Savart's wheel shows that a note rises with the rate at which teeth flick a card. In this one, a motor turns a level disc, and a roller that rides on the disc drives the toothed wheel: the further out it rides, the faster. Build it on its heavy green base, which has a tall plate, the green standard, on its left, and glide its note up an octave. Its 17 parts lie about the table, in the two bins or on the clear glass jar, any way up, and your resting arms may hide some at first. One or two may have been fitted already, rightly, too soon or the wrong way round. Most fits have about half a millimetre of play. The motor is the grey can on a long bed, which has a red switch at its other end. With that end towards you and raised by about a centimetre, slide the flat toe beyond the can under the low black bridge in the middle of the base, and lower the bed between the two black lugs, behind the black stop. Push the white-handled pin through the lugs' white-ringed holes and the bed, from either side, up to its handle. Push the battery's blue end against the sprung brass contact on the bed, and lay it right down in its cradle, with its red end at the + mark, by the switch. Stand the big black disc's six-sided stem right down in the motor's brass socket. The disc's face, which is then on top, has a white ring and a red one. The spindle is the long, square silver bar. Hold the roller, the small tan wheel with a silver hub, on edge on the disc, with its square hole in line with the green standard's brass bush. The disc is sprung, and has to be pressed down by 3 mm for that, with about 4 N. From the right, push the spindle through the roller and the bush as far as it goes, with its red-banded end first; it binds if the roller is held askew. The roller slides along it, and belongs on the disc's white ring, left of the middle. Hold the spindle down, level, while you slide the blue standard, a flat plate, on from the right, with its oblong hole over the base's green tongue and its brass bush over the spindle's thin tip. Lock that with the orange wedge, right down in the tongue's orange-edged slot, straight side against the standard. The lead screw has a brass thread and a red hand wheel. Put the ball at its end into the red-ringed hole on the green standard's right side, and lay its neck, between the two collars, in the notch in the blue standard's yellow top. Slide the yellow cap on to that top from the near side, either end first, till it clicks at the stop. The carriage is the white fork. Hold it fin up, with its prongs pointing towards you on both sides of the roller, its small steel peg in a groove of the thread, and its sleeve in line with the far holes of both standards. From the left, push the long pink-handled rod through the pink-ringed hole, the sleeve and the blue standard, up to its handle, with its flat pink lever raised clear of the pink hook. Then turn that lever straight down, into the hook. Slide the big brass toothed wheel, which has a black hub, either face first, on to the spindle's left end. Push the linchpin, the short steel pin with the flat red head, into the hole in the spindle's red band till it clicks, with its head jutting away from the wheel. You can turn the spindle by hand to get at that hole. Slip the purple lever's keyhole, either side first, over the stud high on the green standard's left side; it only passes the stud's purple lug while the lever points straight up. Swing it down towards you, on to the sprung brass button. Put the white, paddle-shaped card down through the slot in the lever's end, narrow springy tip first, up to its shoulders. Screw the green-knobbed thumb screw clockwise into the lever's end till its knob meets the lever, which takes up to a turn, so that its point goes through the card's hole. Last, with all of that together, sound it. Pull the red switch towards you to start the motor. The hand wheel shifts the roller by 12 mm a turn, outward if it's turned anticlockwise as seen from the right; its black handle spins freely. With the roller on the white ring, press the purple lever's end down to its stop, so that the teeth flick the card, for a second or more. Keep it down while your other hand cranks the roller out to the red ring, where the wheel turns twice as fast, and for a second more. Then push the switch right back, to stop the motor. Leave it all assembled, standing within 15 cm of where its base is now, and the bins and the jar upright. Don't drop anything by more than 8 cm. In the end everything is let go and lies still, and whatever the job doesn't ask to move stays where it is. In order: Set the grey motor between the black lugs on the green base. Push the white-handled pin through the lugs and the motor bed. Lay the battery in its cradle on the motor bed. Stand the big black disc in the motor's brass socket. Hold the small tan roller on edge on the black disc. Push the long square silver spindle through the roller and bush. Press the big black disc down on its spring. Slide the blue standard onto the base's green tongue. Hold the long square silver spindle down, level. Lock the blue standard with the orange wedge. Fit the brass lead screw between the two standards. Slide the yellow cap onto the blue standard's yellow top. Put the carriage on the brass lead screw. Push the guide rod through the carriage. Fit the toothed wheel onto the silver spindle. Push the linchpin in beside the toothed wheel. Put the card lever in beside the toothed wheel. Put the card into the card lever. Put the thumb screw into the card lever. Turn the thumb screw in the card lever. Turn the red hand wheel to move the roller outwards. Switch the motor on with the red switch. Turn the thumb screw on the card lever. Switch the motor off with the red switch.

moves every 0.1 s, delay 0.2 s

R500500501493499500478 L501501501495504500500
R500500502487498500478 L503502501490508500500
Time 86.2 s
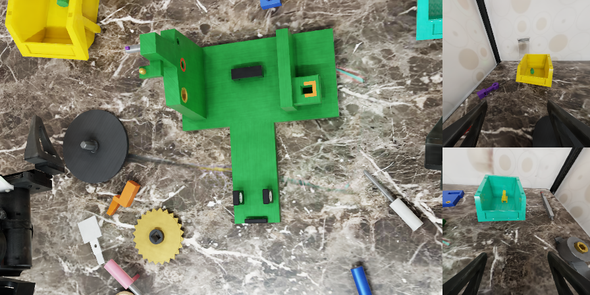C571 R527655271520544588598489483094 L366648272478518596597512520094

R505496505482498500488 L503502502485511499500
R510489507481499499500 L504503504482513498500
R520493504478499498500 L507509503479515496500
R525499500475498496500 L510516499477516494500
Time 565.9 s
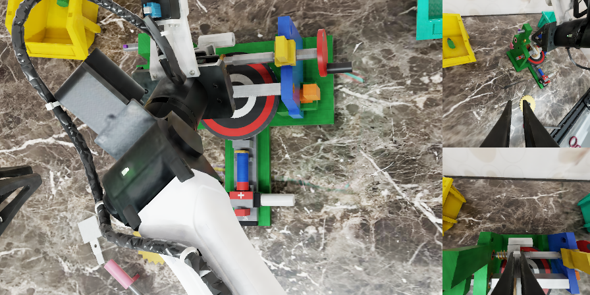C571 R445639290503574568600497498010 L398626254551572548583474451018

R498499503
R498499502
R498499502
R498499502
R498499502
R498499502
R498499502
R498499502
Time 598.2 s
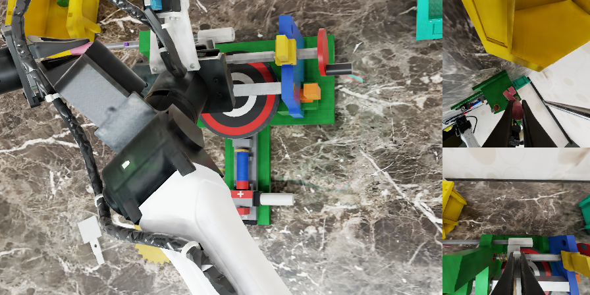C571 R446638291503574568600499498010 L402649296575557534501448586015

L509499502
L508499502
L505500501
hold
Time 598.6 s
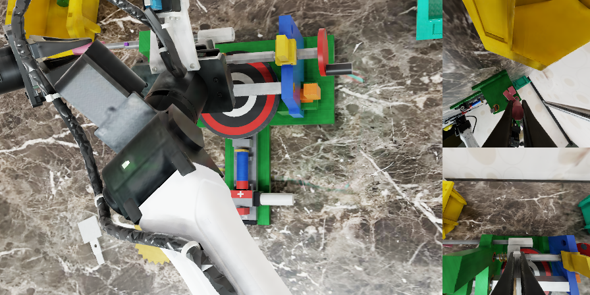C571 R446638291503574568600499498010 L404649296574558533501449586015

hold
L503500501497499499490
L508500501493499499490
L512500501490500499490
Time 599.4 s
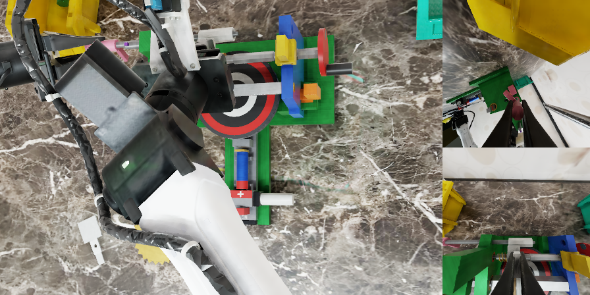C571 R446638291503573568600498497010 L409649296575561525502460592015

L512500500486499500490
L511500500487498500490
L511500500488498500490
L507500500492499501490
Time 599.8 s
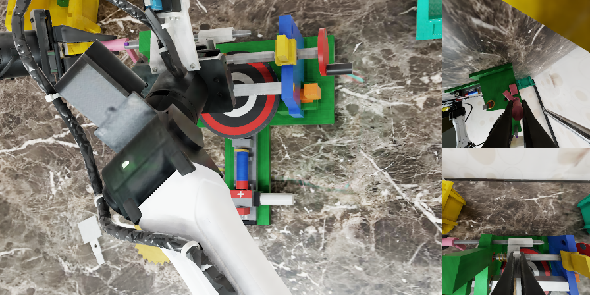C571 R446638291503573568600498497010 L413649296575564517502472596015

L506500500492499501490
L504500500492499501490
L505500500492499501490
L506500500492499501490
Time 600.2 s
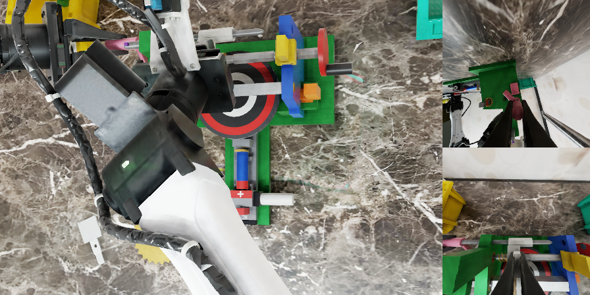C571 R446638291503573568600498497010 L417649295575565510502483599015

L506500500492499500490
L506501500492499500490
L503501500494499500490
L500501500497499501490
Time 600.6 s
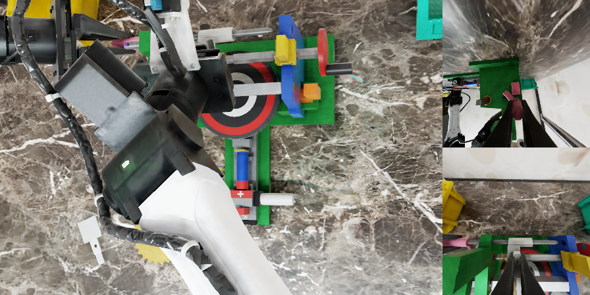C571 R446638291503573568600498497010 L419649295575566505501491600015

L498500500
L497500501
L497501501
L497501501
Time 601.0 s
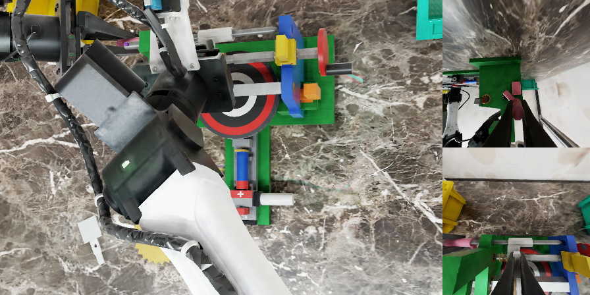C571 R445638291503573568600498498010 L420649295575566503501494600015

L497501501
L497501501
L497500501
L497501501
L497501501
L497500501
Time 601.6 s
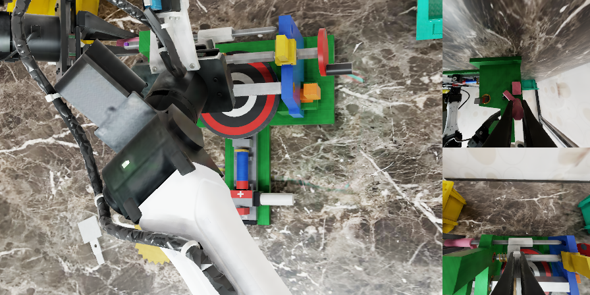C571 R445638291503573568600498498010 L420649295575566503501494600015

L498500501
L498501500
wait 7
L502500500
L504501500
L505501500
L506501501
L508501501
L509501501
L509501501
L510501501
L510500501
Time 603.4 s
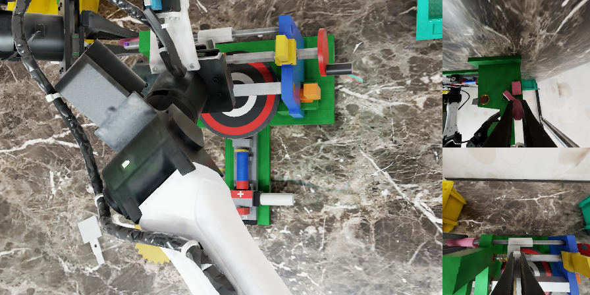C571 R445638291503574568600498498010 L422649295575566503502494600015

L511500501
L513500501
L515500501500500500490
L514500501
L514500501
L514500501
L514500501
L514500501
L514500501
L514500501
L513500501
L513500501
L513500501
L513500501
L513500501
L513500501
L513500501
L513500501
L513500501
L513500501
L513500501
L513500501
L513500501
R500498499 L513500501497500500490
R500496499 L514500501495500499490
R500496499 L514500501493500499490
R500496499 L514500500492500499490
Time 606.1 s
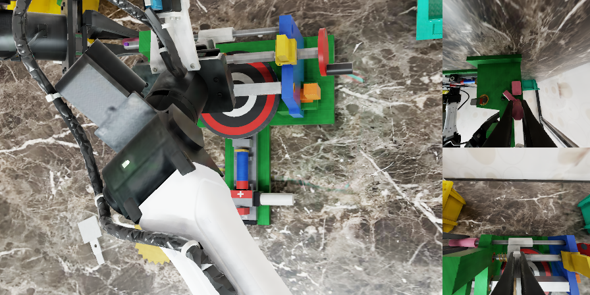C571 R446638291503574568600498497010 L423649295574567503501494600015

R500496499 L514500500491500498490
R500496499 L514500500491501498490
R501496499 L514500500491501498490
R501496499 L514500499492501497490
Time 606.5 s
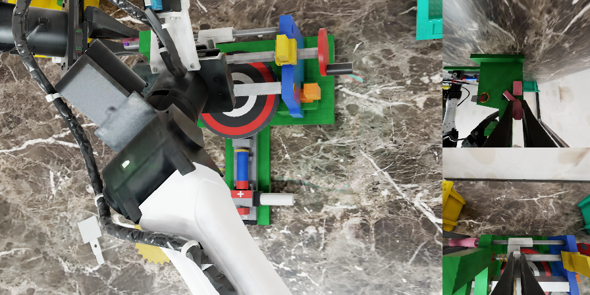C571 R446638291503574568600498497010 L423648295574568498501502600015

R501496499 L514500500495501497490
R500497499 L514500500497501497490
R501497500 L514500500498501496490
R501497500 L514500500499501496490
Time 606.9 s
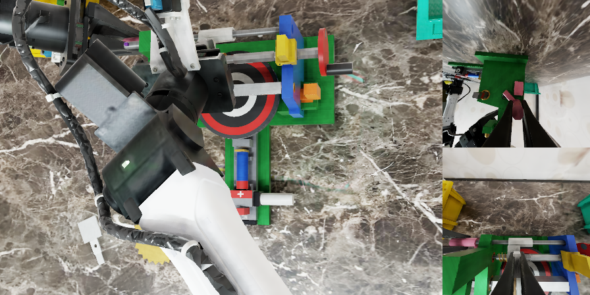C571 R446638291503574568600498497010 L423648295573568493501509600015

R501497500 L514500500499501496490
R500497499 L514500500499501496490
R500497499 L513500500499501497490
R500497500 L511500500499501497490
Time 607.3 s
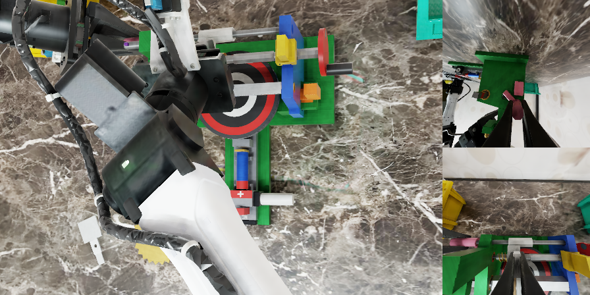C571 R446638291503574568600498497010 L424648295573568492501509600015

R500497500 L504500500499500497490
R500497500 L504500500
R500497500 L504500500
R500497501 L504500500
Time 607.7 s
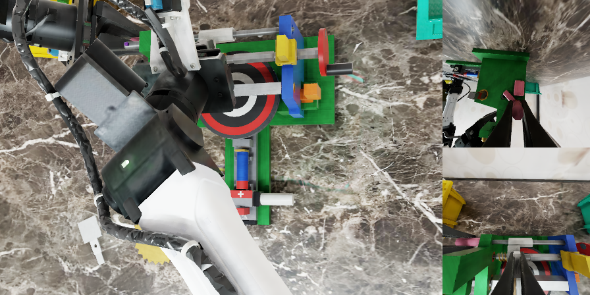C571 R446638291503574567600498497010 L425648295573568492502509600015

R500497501 L504500500
R500497501 L504500500
R500497501 L504500500
R500497501 L504500500
R500498501 L504500500
R501498501 L503500500
R501498501 L504500500
R501498500 L504500500
R501498500 L504500500
R501498500 L504500500
L503500500
R500499500 L505500500507500498490
R500500500 L507500501514500498490
R500500500500500500514 L507500502522500498490
R500499500500500500513 L507500503525500499490
R500500500500500500511 L506500503526500500490
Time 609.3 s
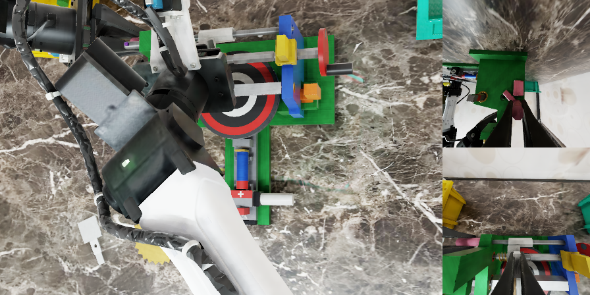C571 R446638291503574567600498498010 L425649295575567498502502600015

R497497502 L506499503525500501490
R495495505503500503500 L506500502525500501490
R495495505503500503500 L506500502525500501490
R495495505503500503500 L506500502526500501490
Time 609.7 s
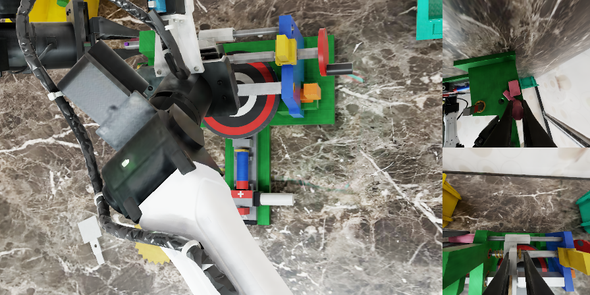C571 R447639290505576565600495498022 L425649295575564514501476597015

R495495504503500503500 L506499502526500501490
R497497503 L506499502527500501490
R498498501 L506499502527500501490
L505499502527500502490
